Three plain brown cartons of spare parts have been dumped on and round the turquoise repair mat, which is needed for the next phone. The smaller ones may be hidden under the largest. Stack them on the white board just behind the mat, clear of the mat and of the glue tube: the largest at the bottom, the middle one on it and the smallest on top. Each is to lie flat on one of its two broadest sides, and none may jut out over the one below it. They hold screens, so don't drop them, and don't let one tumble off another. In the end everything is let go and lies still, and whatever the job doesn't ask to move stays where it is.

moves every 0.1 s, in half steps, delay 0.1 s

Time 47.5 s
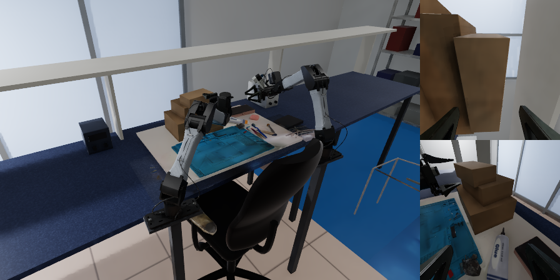C531 R553639611402521494494501600092 L490633579437496578500400495076

hold
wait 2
L502502501500500500494
L502502501500500500494
L501502503500500500488
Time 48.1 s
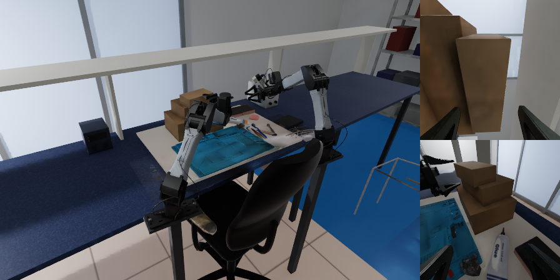C531 R553639611402521494494501600092 L490633579437496578501400496072

L501502503500500500488
L502502501500500500488
L501502503500500500488
L501502503500500500488
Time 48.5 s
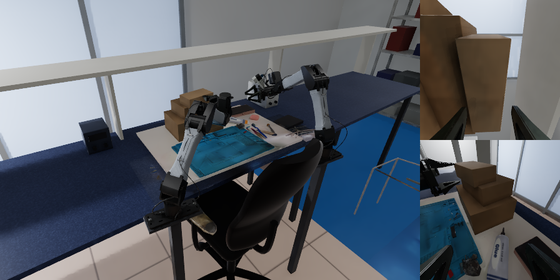C531 R553639611402521494494501600092 L490633579437496578501400496054

L501502503500500500488
L501502503500500500488
L501502503500500500488
L501502503500500500488
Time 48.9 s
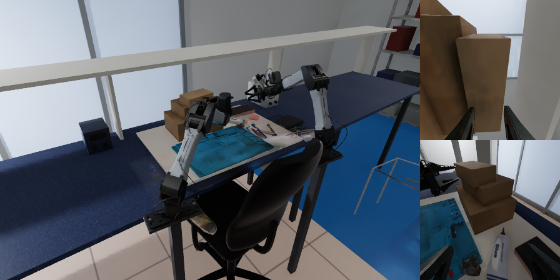C531 R553639611402521494494501600092 L490633579437496578501400496035

L499500502500500500488
L499502502500500500488
L502500501500500500488
L502500501500500500490
